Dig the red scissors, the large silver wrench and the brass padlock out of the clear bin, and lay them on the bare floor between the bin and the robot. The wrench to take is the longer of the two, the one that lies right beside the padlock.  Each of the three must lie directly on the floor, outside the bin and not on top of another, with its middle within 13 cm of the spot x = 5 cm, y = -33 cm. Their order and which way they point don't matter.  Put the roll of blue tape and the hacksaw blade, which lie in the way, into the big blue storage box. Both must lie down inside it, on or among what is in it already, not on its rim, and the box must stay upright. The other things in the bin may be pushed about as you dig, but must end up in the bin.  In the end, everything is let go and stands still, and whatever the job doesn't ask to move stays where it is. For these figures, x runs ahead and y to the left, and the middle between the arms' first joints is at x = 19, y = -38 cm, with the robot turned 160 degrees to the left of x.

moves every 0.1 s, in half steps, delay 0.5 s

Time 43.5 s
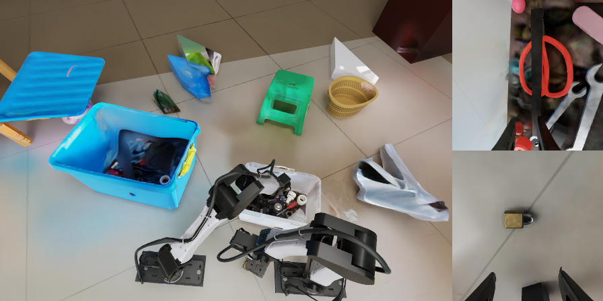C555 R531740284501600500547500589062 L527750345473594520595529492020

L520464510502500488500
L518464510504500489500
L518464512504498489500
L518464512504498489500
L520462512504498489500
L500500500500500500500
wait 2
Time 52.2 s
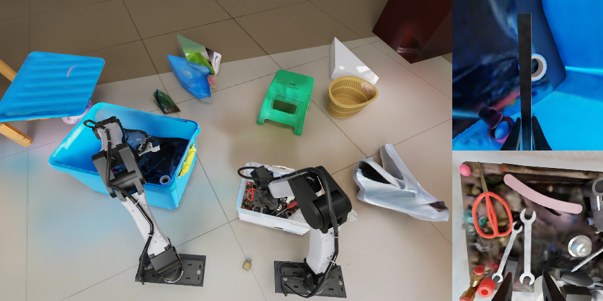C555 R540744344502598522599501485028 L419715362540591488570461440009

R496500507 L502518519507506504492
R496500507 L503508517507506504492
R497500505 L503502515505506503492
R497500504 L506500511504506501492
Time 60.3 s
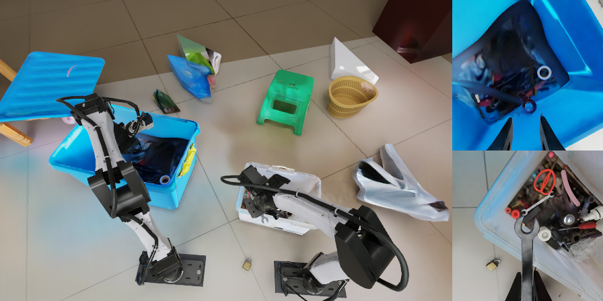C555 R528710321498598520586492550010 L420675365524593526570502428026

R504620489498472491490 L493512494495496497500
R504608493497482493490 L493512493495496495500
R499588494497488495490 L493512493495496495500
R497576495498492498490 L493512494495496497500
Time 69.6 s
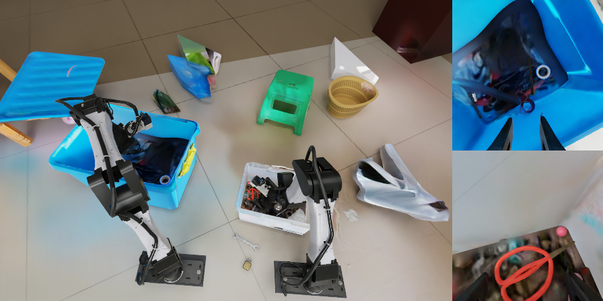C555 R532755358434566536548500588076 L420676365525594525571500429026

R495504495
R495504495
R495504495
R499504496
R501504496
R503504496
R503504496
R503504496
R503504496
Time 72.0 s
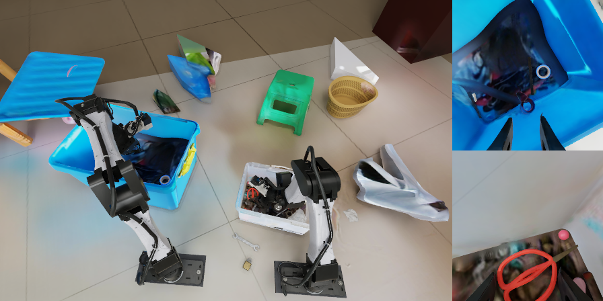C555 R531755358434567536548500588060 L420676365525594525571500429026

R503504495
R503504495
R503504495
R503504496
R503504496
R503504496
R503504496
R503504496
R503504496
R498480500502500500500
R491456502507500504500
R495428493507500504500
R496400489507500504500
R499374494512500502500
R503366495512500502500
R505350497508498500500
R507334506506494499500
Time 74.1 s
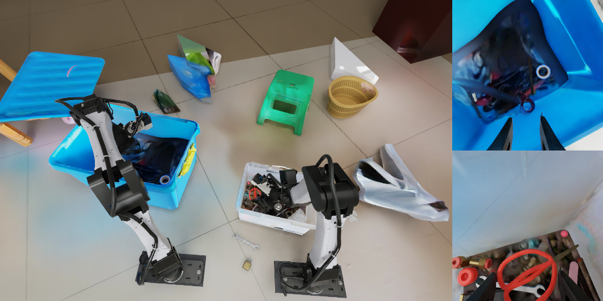C555 R532739351435569532548505588060 L420676365525594525571500429026

R408436390518466500500
R418470369511472496500
R425492364505478495500
R427498369505484497500
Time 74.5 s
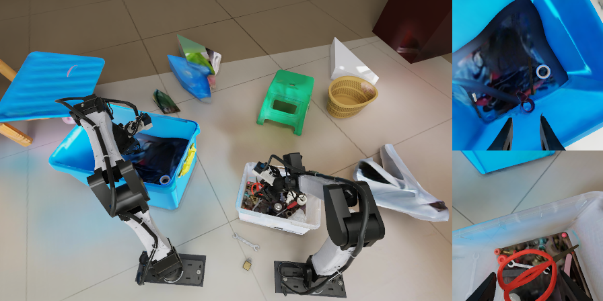C555 R533719348436574522544512589060 L420676365525594525571500429026

R427510375505486497500
R431524376503486496500
R448562402501488496500
R462590427501488494500
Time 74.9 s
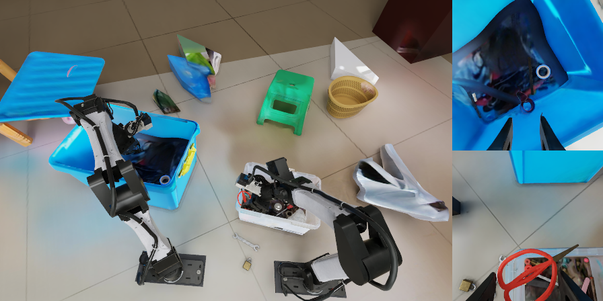C555 R516707329433574512521503598060 L420676365525594525571500429026

R485622462498494491500
R502638480498496491500
R510626492
R510612492
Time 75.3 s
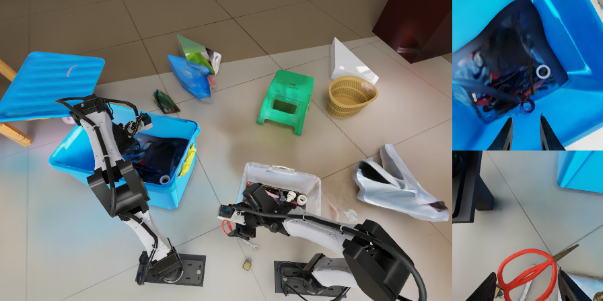C555 R503712306434575503505501600060 L420676365525594525571500429026

R506590493
R503576495
R501556496
R498544498
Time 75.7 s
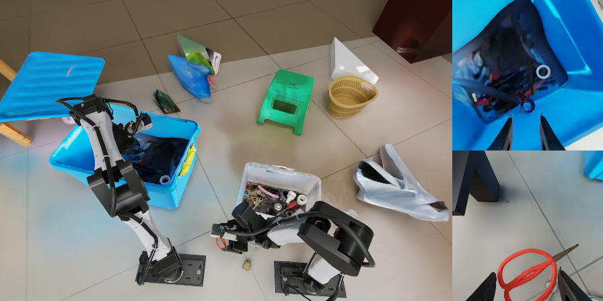C555 R499733300436577499500501600060 L420676365525594525571500429026

R491528502
R487518505505498505500
R482502509505498507500
R489500504
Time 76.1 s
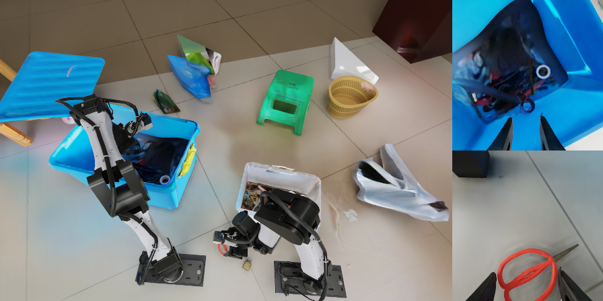C555 R501750299437578498500502600060 L420676365525594525571500429026

R494498501
R494498501
R494498501
R494498501
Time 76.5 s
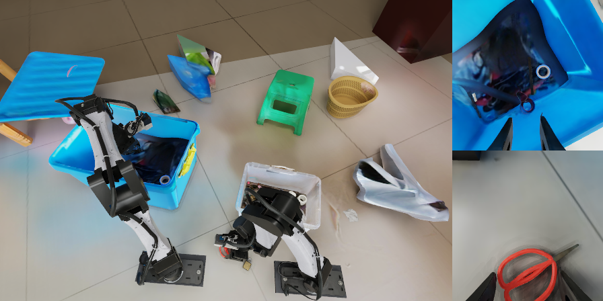C555 R501756299437578499500502600060 L420676365525594525571500429026

R494498501
R494498501
R496498501
R496498499
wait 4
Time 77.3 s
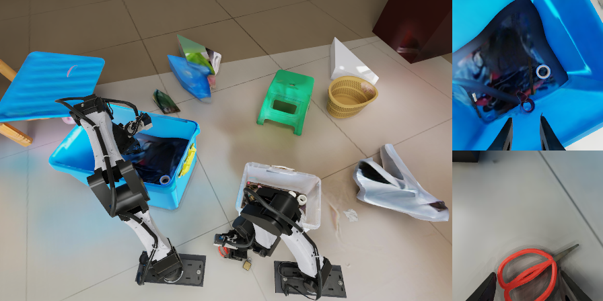C555 R500757299437577499500501600060 L420676365525594525571500429026

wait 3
R498498500500500500518
R498498500500500500518
R498498500502500502511
hold
hold
R500496502
R489476506503502505500
R482458511504502509500
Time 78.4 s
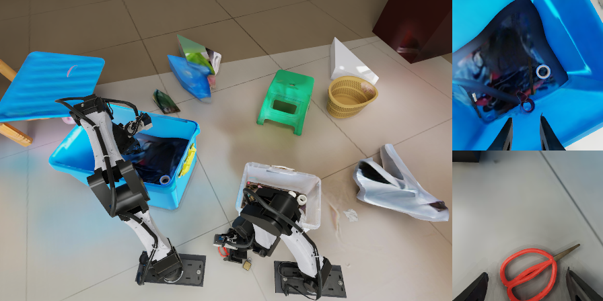C555 R500757299437577499499501600077 L420676365525594525571500429026

R482430511504502509500
R485406513506502511500
R490394510504502509500
R494394507504502509500
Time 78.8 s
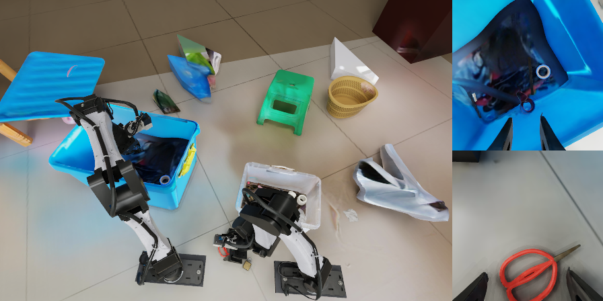C555 R500757299436577499499501600078 L420676365525594525571500429026

R497380505504502509500
R499368504504502509500
R494362509504502509500
R484362517507502514500
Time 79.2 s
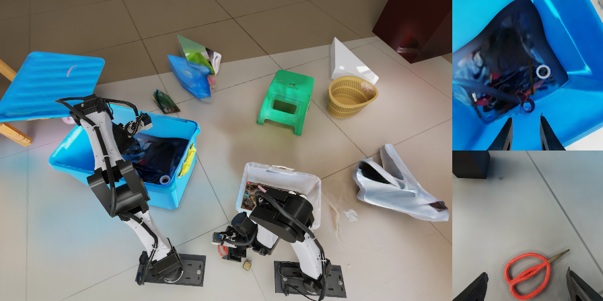C555 R499748299436576499499500600078 L420676365525594525571500429026

R480372518507502514500
R485386515507502514500
R489416514504502509500
R491440513503502505500
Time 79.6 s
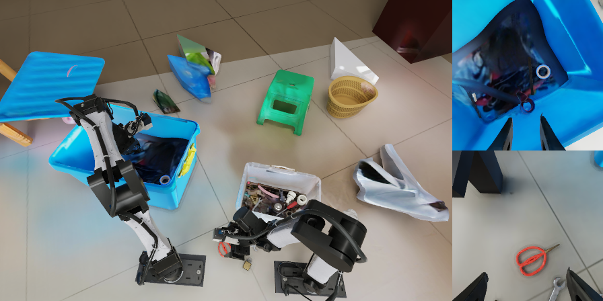C555 R501732297437578498499502600078 L420676365525594525571500429026

R494468509502502502500
R496484509502502500500
R496486511
R496486511
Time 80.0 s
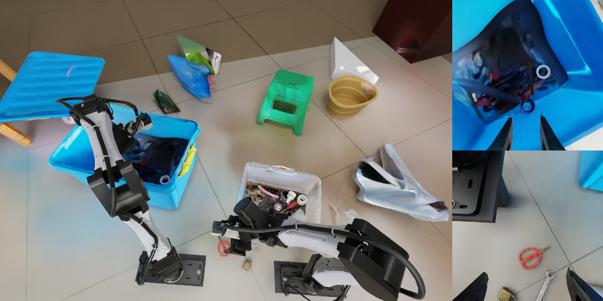C555 R500715298436577498498501600078 L420676365525594525571500429026

R494484511
R496484511
R496486511
R496486511
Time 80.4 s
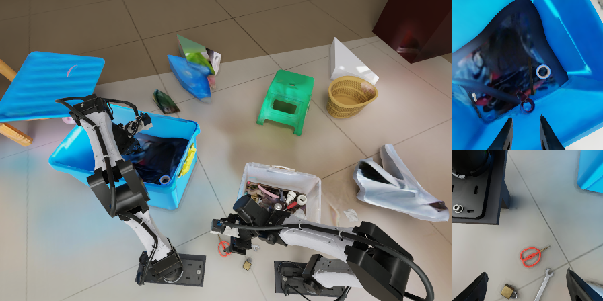C555 R500712298437578497498502600078 L420676365525594525571500429026

R496486511
R496486511
R496486511
R496486511
R496490507
R499492506
R501496504
R499494504
R499496504
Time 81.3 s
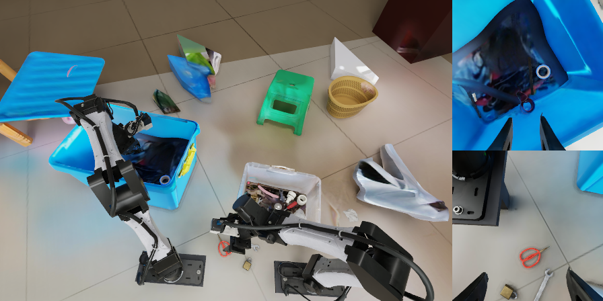C555 R500712298437578498498502600078 L420676365525594525571500429026

R499494504
R501496504
R501494504
R501494504
R499494504
R499494504
R499494504
R499494504
R499494504
R499494504
R499494504
R499496504
R500496502
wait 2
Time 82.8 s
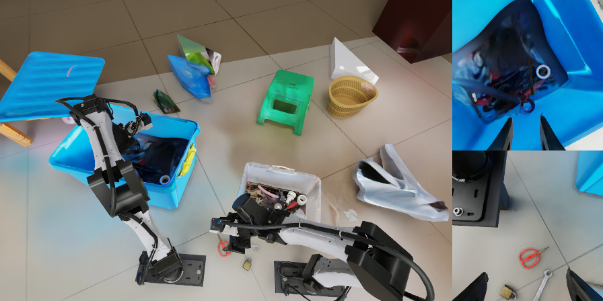C555 R500711298437578498499502600078 L420676365525594525571500429026

hold
hold
hold
hold
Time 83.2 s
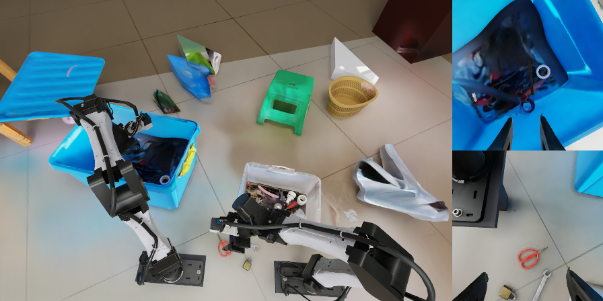C555 R500711299437577499499501600078 L420676365525594525571500429026

done
